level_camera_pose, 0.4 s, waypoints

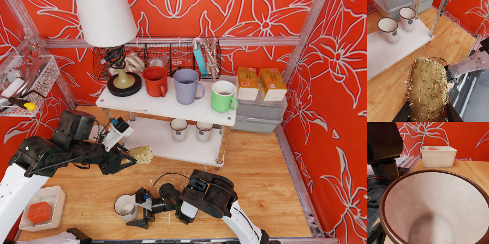R -211 839 261, -98 16 -13, -13 -1 99, 93. L -166 553 328, 67 68 30, 58 -22 -79, 39. Camera 882, -1 76 64, 100 1 0
R447710315402516487487499599093 L458638332567568530558478421039

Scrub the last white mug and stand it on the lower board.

R446708316402514488488500599072 L458638332567568530558478421029
